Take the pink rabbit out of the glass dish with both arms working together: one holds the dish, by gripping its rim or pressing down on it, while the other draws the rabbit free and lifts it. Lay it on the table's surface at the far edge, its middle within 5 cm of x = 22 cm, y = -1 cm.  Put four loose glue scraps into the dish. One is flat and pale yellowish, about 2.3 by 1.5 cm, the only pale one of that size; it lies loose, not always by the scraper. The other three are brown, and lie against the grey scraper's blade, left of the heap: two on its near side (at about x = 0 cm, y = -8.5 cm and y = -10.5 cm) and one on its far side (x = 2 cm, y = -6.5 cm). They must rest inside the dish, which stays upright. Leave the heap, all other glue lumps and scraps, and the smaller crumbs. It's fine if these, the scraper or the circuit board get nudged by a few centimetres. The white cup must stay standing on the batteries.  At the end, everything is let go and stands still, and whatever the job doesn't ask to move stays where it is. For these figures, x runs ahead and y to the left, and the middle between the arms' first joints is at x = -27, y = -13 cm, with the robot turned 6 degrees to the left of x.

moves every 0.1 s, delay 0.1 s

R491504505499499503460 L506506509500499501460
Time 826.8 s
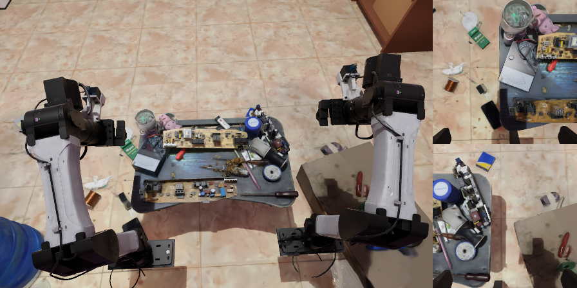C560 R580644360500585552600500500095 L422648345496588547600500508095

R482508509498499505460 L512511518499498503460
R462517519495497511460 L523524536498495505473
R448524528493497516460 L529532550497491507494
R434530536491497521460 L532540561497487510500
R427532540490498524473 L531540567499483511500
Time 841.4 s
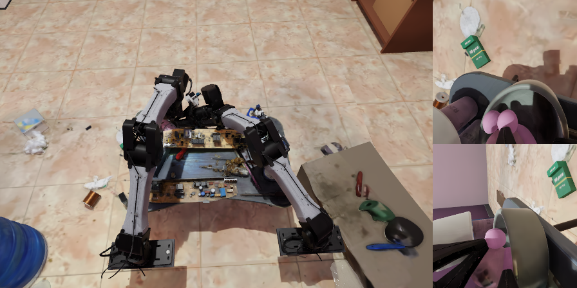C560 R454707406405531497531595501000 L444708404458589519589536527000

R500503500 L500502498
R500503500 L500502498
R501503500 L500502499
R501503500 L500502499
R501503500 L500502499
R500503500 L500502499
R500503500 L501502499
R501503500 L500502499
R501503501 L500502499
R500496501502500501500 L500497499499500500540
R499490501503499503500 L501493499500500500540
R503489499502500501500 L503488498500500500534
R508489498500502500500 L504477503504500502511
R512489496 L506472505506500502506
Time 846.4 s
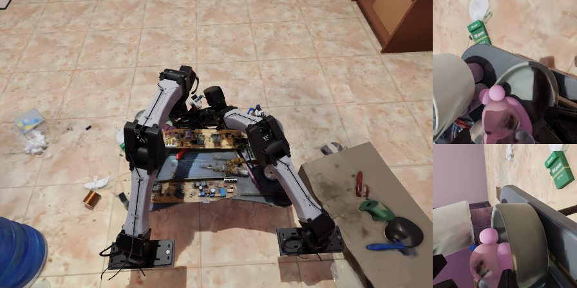C560 R457707402406533495533594496000 L449698396456589514582533547061

R499479508505502502500 L500498488509472495500
R499479508506502502500 L499499486508472495500
R499479508506502502500 L499497486509472494500
R500480511506502502500 L499496487509474494500
R500481514506502502500 L499496488509476495500
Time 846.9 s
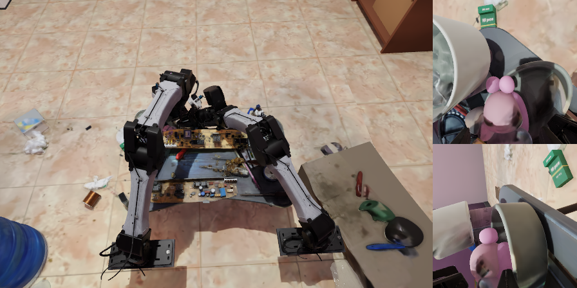C560 R457707402406533495534594495000 L449700392455589508564526572061

R501483515506502503500 L499495493509479495500
R501485517507502503500 L499496496507485496500
R502486519508502504500 L500495498505490496500
R503487520508502504500 L501495499503493497500
R503487518508501504500 L502494499503495497500
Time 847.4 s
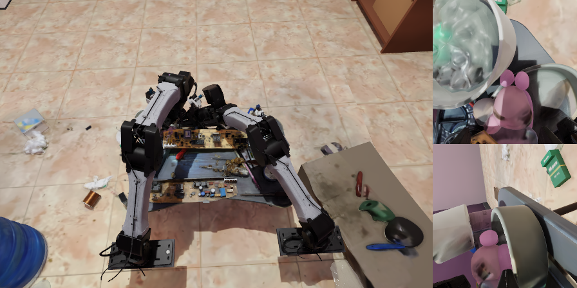C560 R456707404406535494535593493000 L449701390456589506553521582061

R503487516507501504500 L502494499502497498500
R503487514507502504500 L502494499502497498500
R504487513508502503500 L501494499502498498500
R504487513508502503500 L501495500
R504487513508502503500 L500496500
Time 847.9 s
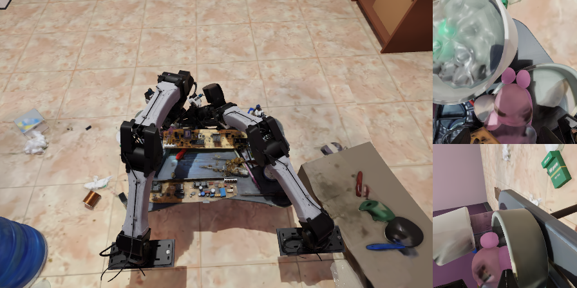C560 R456707404406534494535594493000 L449699390457590507551518584061

R503487513508502503500
R502488511507501503500
R500488507506500503500
R496488501505498504500
R491483496505496504500
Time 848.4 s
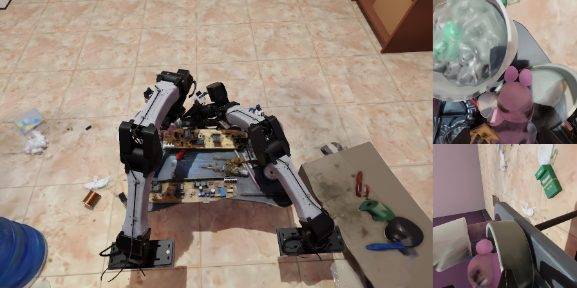C560 R460710409407537500536593493000 L449699390458590507550517585061

R490478495505496505500
R492479497505496505500
R493480497504497505500
R494482497503497504500
R496486497502498502500
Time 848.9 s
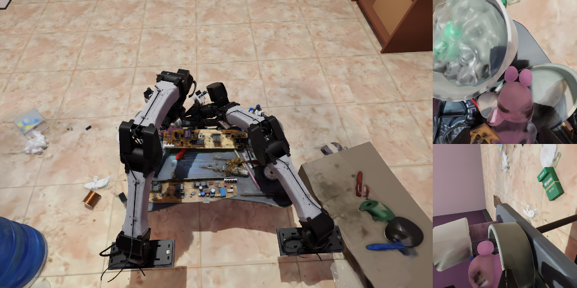C560 R459708409406534500534594498000 L449699390458590507550517585061

R498488498
R500490500
R500490500
R500491501
R500492501
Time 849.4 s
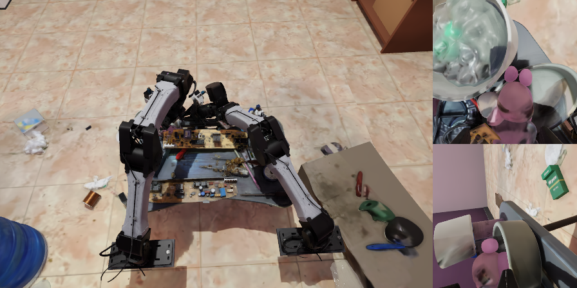C560 R458706408405533499533595498000 L449699390458590507550517585061

R500494500
hold
hold
R501504500
R501505500
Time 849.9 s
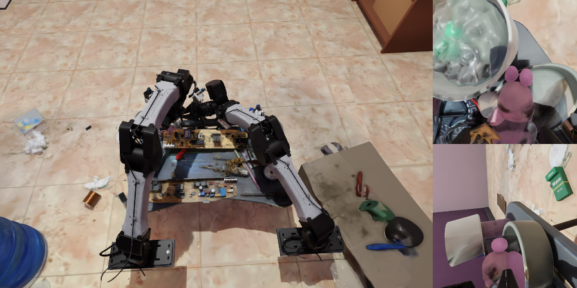C560 R458704409405532499532595499000 L449699390458590507550517585061

R501504500
R500504500
R500503500
R500503500
R500503500
R500503500
R500504500 L497506503497500501515
R499504500 L495511506495500501516
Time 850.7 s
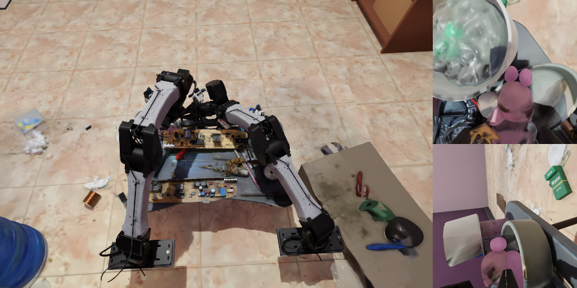C560 R458704409405532499532595499000 L449699390458590507550517585065

R499504500 L493517504493500501509
R499505500 L492523498491500501500
R499505500 L494519494492501501500
R499505501 L497514496495501500500
R499505501 L499512498
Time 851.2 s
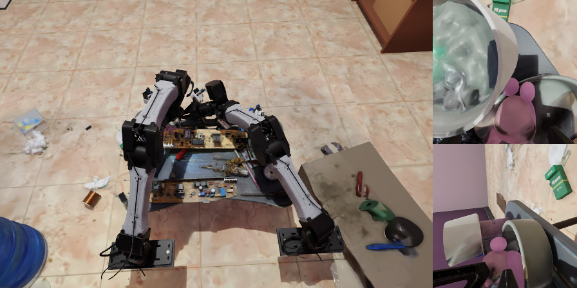C560 R458704408405532499532595499000 L446703392457590502550522584077

R499506501 L498514498
R499506501 L499514498
R499506501 L499514499
R499506501 L499513501
R499506501 L499513500
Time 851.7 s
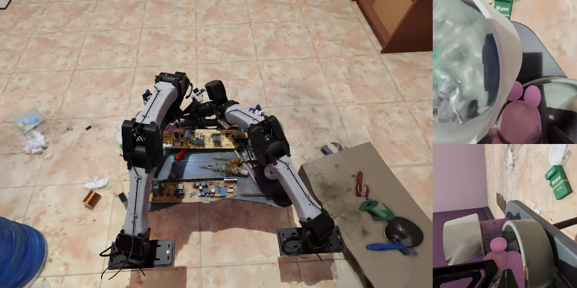C560 R458704408405532499532595499000 L445705391456590500550524583077

R499507501 L499510501
R499507500 L500506501
R500507500 L502503501
R500505499 L502503500
R500502499 L502503500
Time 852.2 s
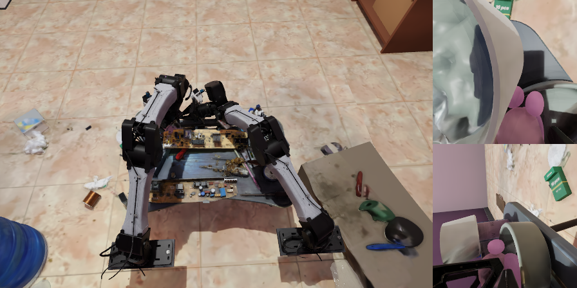C560 R457705408405533500533595499000 L444708391456590500550524583077

L502503500
L502501500
hold
hold
L501498500
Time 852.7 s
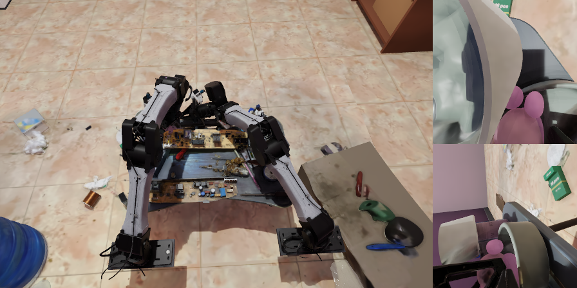C560 R457705408405533499533595499000 L445709391457590500550524583077

L501498500
L500497500
L500497500
L500497500500500500495
L500497500500500500495
L500497500500500500492
L500497500500500500492
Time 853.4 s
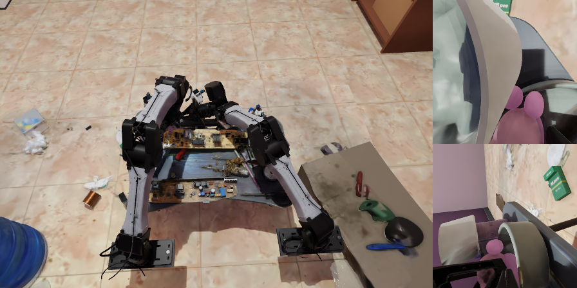C560 R457705408405533499533595499000 L445709391457590500550524583070

L500497500500500500492
L500497500500500500492
L500497500500500500492
L500498500501500500492
L500499500500500500492
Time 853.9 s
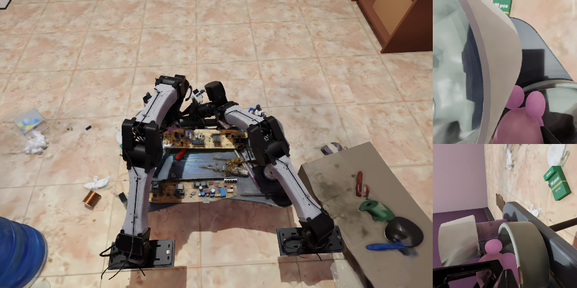C560 R457705408405533499533595499000 L445709391457590500550524583056

L500499500500500500492
L500499500500500500492
L500499500500500500492
L500499500500500500495
L500499500500500500495
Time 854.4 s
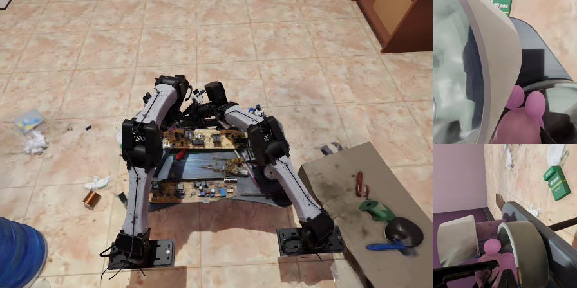C560 R457706408406533499533594499000 L445709391457590500550524583053

L500499500500500500506
hold
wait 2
R495500500
R491501500
R488501500
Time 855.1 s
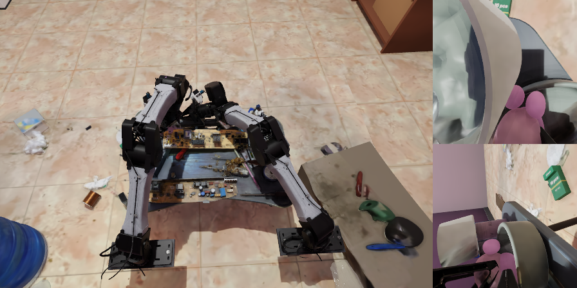C560 R457706408406533499533594499000 L445708391457590500550524583053

R490501501
R495505502
R501508503
R502511504
R502512503
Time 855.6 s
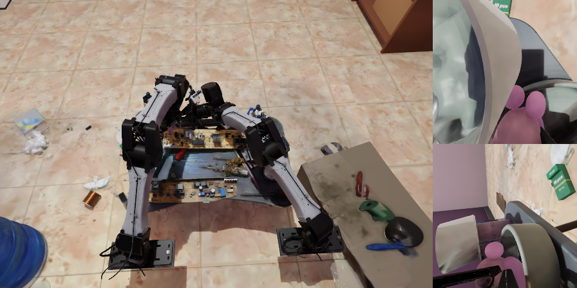C560 R454705407405532499532595500000 L445708391457590500550524583053

R502514502
R502513502
R502512502
R502512502
R502512502
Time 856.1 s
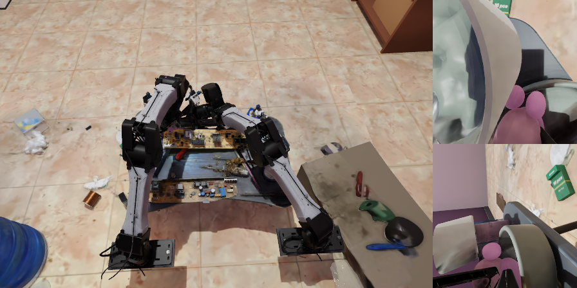C560 R454706407405532499532595500000 L445708391457590500550524583053

R502512502
R502511502
R502509501
R502507501
R501507500
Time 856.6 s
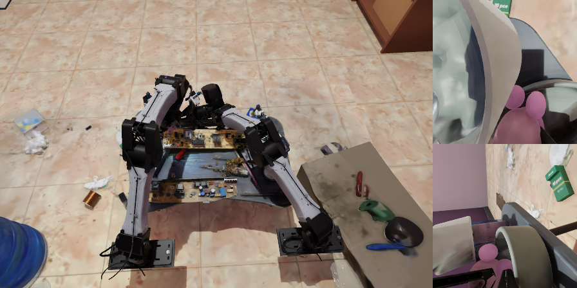C560 R454707407405532499532595501000 L445708391457590500550524583053

R501507499
R501507499
R501506499
R501506499
R501506499
R501506499
R501506499
R501506499
R501506499
R501506499
R501505499
R501505498
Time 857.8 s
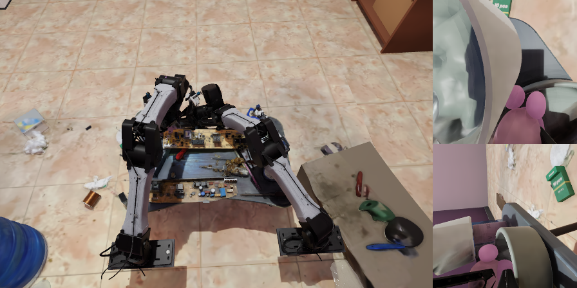C560 R454707407405531499531595501000 L445708391457590500550524583053

R501505498
R501505498 L502499502503500500500
R501505498 L503498505506500500500
R501505498 L504497507508500499500
R501504499 L504495510510500499500
R501504499 L504494513512498499500
R501504499 L505494515513497498500
